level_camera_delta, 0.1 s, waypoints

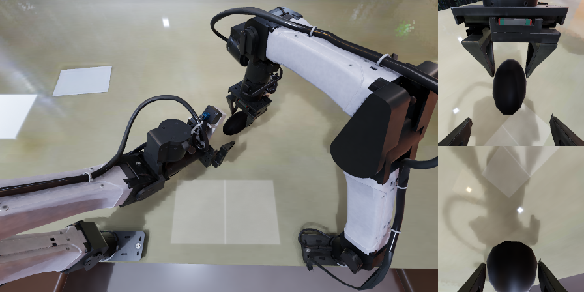R 61 453 293, -15 98 -15, 68 0 -73, 55. L -3 437 229, 65 44 62, 69 0 -73, 83. Camera 555, -1 91 40, 100 1 0

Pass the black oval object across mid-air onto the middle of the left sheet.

R500500500500501499488 L512506512500499500501
